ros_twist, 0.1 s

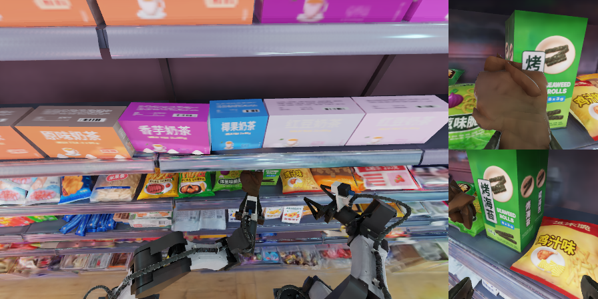R 290 -373 130, 83 53 -15, 53 -85 -2, 93. L 301 -144 106, 96 -25 13, -26 -96 5, 37. Camera -42 -26 731, 69 -3 -73, -4 -100 0

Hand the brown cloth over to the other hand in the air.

right_twist: {linear: {x: 0.000, y: 0.000, z: 0.000}, angular: {x: 0.00, y: 0.00, z: 0.00}}
right_gripper: {position: 0.093}
left_twist: {linear: {x: 0.052, y: -0.060, z: -0.057}, angular: {x: 0.03, y: -0.01, z: 0.03}}
left_gripper: {position: 0.032}
